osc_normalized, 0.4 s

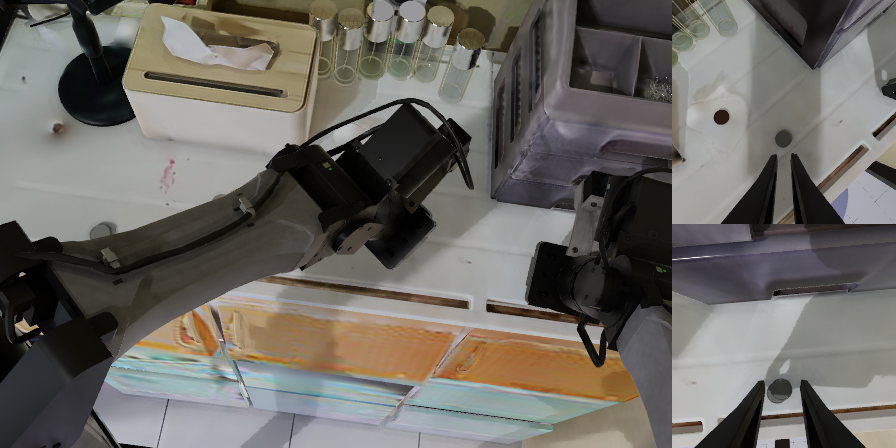R 275 -248 18, 40 -4 -92, -10 -100 0, 39. L 308 -57 52, 39 -34 -86, -66 -75 0, 16. Camera 2 12 706, 40 0 -92, 12 -99 6

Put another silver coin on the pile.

[0.003, -0.004, -0.027, 0.000, 0.000, 0.000, 0.14, 0.000, 0.000, 0.000, 0.000, 0.000, 0.000, 0.67]
